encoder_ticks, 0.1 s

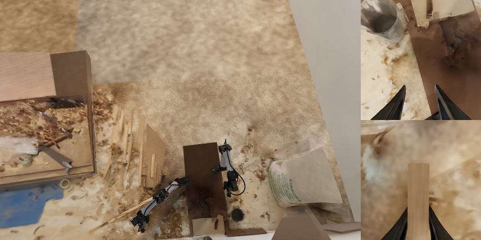R joints -67 130 103 -52 -19 -49, 235 -649 34, 38 -4 -93, -27 -96 -7, 32. L joints -9 57 52 -58 11 19, 227 164 166, 42 -25 -87, -50 -86 1, 52. Camera 186 -283 2440, -31 11 -94, 33 94 0
1284,3526,3214,1453,1832,1490,32,1947,2697,2641,1385,2172,2265,52

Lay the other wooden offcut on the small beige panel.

1367,3327,3062,1490,1894,1667,0,1947,2697,2641,1385,2172,2265,53
